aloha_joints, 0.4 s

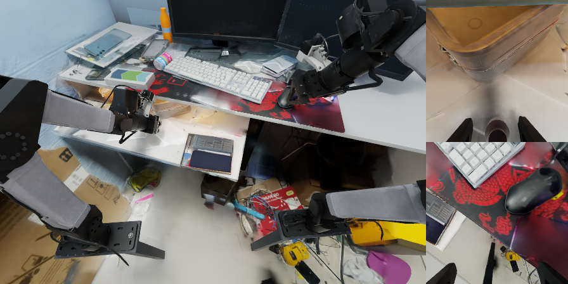R joints 1 74 83 -73 -6 -13, 286 -280 262, 42 14 -90, 28 -96 -1, 86. L joints -13 99 44 10 5 5, 407 204 49, 66 -25 -71, -35 -94 -1, 50. Camera -89 14 578, 59 -7 -81, -7 -100 3
[-0.228, 1.735, 0.768, 0.183, 0.095, 0.090, 0.54, 0.023, 1.293, 1.447, -1.273, -0.111, -0.226, 0.94]

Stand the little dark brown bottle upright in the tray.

[-0.231, 1.770, 0.725, 0.248, 0.091, 0.075, 0.54, 0.023, 1.293, 1.447, -1.273, -0.111, -0.226, 0.94]
